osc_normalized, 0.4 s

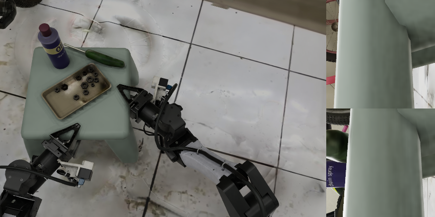R 424 40 229, 66 75 -3, -2 -2 -100, 46. L 303 158 230, 78 -63 -3, -4 0 -100, 46. Camera 29 -3 1071, 38 -8 -92, -3 -100 8

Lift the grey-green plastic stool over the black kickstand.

[-0.005, -0.196, 0.219, 0.023, -0.107, -0.003, 0.99, 0.013, -0.192, 0.154, 0.019, -0.093, -0.022, 0.99]
